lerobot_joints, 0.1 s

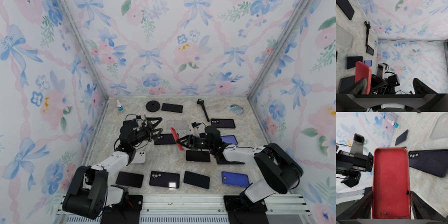R joints 34 92 36 32 -40 51, 272 9 135, 22 92 -32, 31 -37 -88, 72. L joints -12 74 26 46 43 -90, 322 119 232, 57 -82 -1, 2 0 100, 91. Camera -117 75 885, 63 0 -78, 0 -100 0
{"right_j1.pos": 33.7, "right_j2.pos": 91.7, "right_j3.pos": 36.0, "right_j4.pos": 31.6, "right_j5.pos": -40.0, "right_j6.pos": 51.0, "right_grip.pos": 78, "left_j1.pos": -12.4, "left_j2.pos": 73.8, "left_j3.pos": 26.3, "left_j4.pos": 46.3, "left_j5.pos": 42.7, "left_j6.pos": -89.6, "left_grip.pos": 99}

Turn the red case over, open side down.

{"right_j1.pos": 33.2, "right_j2.pos": 88.8, "right_j3.pos": 30.8, "right_j4.pos": 56.0, "right_j5.pos": -31.9, "right_j6.pos": 82.6, "right_grip.pos": 34, "left_j1.pos": -21.5, "left_j2.pos": 80.2, "left_j3.pos": 23.9, "left_j4.pos": 56.1, "left_j5.pos": 38.1, "left_j6.pos": -89.2, "left_grip.pos": 100}
